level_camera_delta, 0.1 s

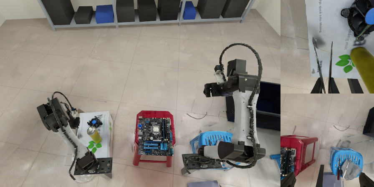R 364 647 449, -1 89 46, 100 -2 6, 93. L -485 1046 421, 2 100 -5, 99 -1 14, 13. Camera 1423, -2 83 56, 100 2 0

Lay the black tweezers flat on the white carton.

L493548511504507501494
